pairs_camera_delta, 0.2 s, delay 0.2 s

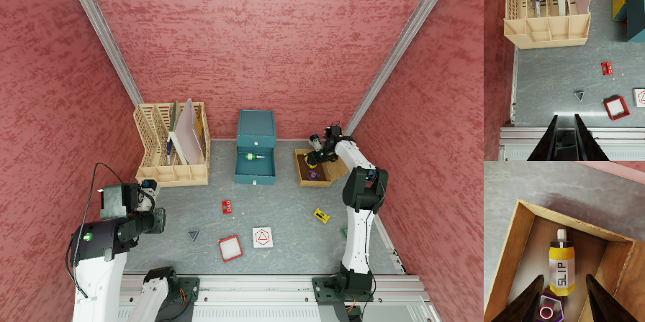R 385 -3 968, -12 30 95, 95 -24 20, 59. L -267 177 579, -1 15 99, 100 0 1, 26. Camera 799, 1 -63 -78

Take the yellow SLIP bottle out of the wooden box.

R: position x=-3 y=+7 z=+21 rotation rx=-1.0 ry=+0.3 rz=+0.3 grip=+1 | L: rotation rx=-0.1 ry=+0.0 rz=+0.0 grip=+1
